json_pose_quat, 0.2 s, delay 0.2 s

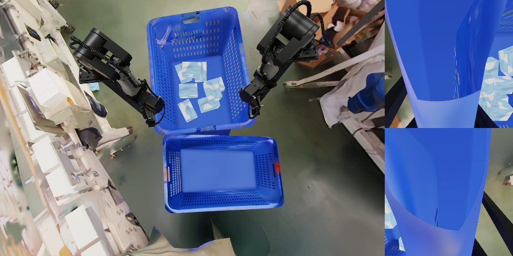R 143 -224 694, 3 9 -99, 4 -100 -9, 47. L 132 259 695, 5 -10 -99, 2 -99 10, 48. Camera 460 15 1632, -21 -6 -98, 7 99 -7
{"right": {"position": [0.143, -0.224, 0.694], "rotation": [0.047, -0.999, -0.018, -0.018], "gripper": 0.047}, "left": {"position": [0.132, 0.259, 0.695], "rotation": [0.051, 0.998, 0.012, 0.023], "gripper": 0.048}}

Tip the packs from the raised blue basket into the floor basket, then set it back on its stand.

{"right": {"position": [0.149, -0.211, 0.684], "rotation": [0.064, -0.998, -0.016, -0.023], "gripper": 0.035}, "left": {"position": [0.138, 0.251, 0.686], "rotation": [0.058, 0.998, 0.013, 0.030], "gripper": 0.035}}
